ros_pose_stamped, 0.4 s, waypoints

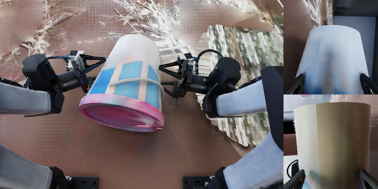R 327 -68 123, 25 97 -4, -5 -3 -100, 93. L 358 122 119, 43 -90 -9, 7 -7 100, 93. Camera 56 -2 555, 43 0 -90, 0 -100 0
right_pose: {position: {x: 0.3269, y: -0.0685, z: 0.1231}, orientation: {x: -0.714, y: 0.104, z: -0.074, w: 0.688}}
right_gripper: {position: 0.0932}
left_pose: {position: {x: 0.3581, y: 0.1224, z: 0.1193}, orientation: {x: 0.717, y: 0.174, z: 0.138, w: 0.660}}
left_gripper: {position: 0.0932}

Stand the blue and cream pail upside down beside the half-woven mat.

right_pose: {position: {x: 0.3822, y: -0.0381, z: 0.1515}, orientation: {x: -0.706, y: 0.023, z: -0.105, w: 0.700}}
left_pose: {position: {x: 0.3877, y: 0.0855, z: 0.1443}, orientation: {x: 0.710, y: 0.077, z: 0.102, w: 0.693}}
